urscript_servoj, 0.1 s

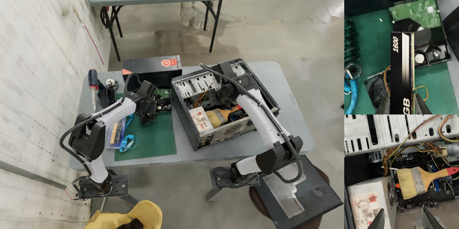R joints 20 80 87 -74 6 13, 293 -222 249, 42 4 -91, 10 -99 0, 44. L joints -34 104 75 -36 -8 -20, 369 90 96, 44 -12 -89, -21 -98 3, 31. Camera -187 -2 979, 50 -3 -87, -7 -100 -1
servoj([0.3497, 1.3904, 1.5158, -1.2840, 0.1121, 0.2264]) # right
rq_move(134) # right
servoj([-0.6002, 1.8130, 1.3131, -0.6325, -0.1381, -0.3551]) # left
rq_move(170) # left

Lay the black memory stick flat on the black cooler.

rq_move(131) # right
servoj([-0.6567, 1.8132, 1.3053, -0.7105, -0.3006, -0.6591]) # left
rq_move(199) # left
